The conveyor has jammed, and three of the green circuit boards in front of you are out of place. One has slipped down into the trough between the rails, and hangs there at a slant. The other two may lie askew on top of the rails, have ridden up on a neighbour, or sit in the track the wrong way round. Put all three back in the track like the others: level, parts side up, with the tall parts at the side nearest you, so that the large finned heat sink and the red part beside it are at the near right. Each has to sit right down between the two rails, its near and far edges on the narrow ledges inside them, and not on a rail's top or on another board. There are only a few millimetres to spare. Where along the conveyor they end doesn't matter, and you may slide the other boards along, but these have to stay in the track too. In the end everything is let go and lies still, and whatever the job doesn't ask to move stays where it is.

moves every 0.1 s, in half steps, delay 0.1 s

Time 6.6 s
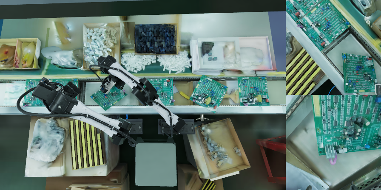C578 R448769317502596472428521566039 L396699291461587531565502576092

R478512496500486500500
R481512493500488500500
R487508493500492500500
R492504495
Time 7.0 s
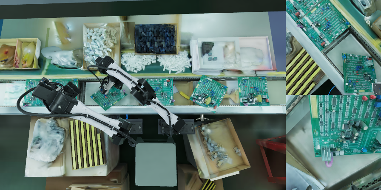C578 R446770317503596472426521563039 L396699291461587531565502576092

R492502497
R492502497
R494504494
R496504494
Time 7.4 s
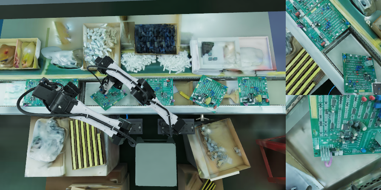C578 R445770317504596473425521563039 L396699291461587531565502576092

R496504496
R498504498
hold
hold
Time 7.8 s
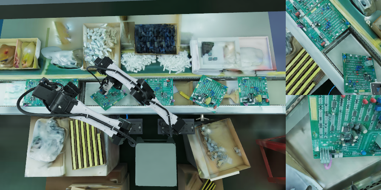C578 R445770317504596472424521562039 L396699291461587531565502576092

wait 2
R502508496498500498500
R505520492496500494500
R511546483491500489500
R516562479489500485500
R516558479489500485500
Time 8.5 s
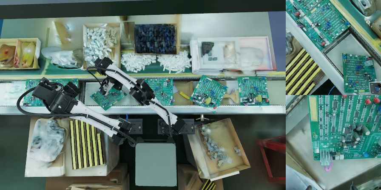C578 R446774315508595470425525561039 L396699291461587531565502576092

R517552481491502487500
R513546483493502488500
R513542485493502490500
R511536487495502492500
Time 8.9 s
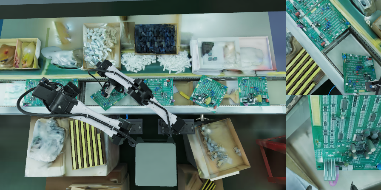C578 R447780313512593466426531559039 L396699291461587531565502576092

R511532489498502494500
R511528489498502494500
R511524489498502494500
R509522489
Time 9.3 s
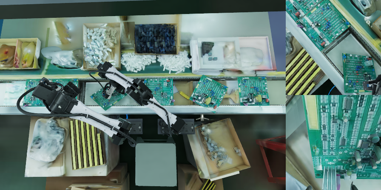C578 R448785312514593465426533558039 L396699291461587531565502576092

R509520491
R509518491
R510516493
R508510493
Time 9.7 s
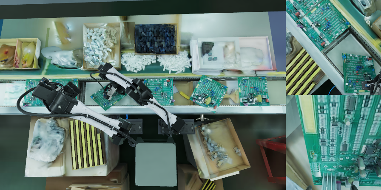C578 R449788311515592465426534558039 L396699291461587531565502576092

R508502495
R504498498
R504498498
R504498498
R504498498
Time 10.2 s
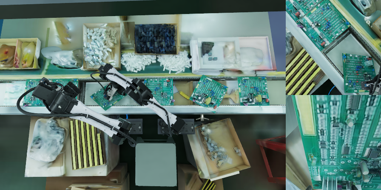C578 R450789310516592464426535558039 L396699291461587531565502576092

R502494500
R498490500
R496488502
R496488502
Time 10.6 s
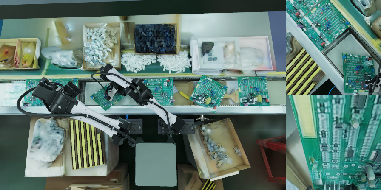C578 R450790310517592463428537559039 L396699291461587531565502576092

R496488504
R496488504
R496490502
R498496502
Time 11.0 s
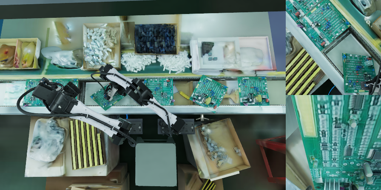C578 R450789310516592464427535559039 L396699291461587531565502576092

hold
hold
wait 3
R500500500500500500462
R500500500500500500462
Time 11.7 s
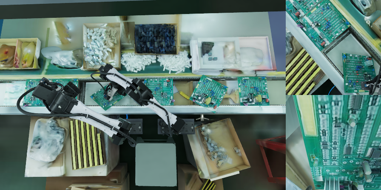C578 R450789310515592465427535559016 L396699291461587531565502576092

R500500500500500500485
R500500500500500500485
R500500500500500500485
R500496498
R500492496
R503480488502506498490
R504470478502512496490
R509454459503522492490
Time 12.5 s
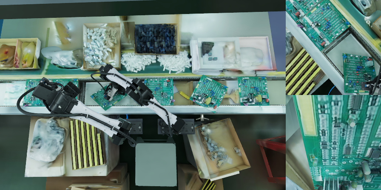C578 R451788309517592465430536561016 L396699291461587531565502576092

R510446447505532490490
R509438439507542485490
R507438439505548484490
R504442442505550484490
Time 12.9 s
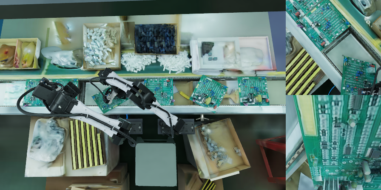C578 R454779300519592466443539572016 L396699291461587531565502576092

R506446441503552482490
R506448449503554482490
R505450458503556484490
R502452468505556486490
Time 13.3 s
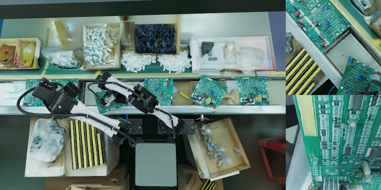C578 R455772293519592466465539585016 L396699291461587531565502576092

R502452472505556484490
R498454476505554484490
R496458478507554483490
R493462483507554485490
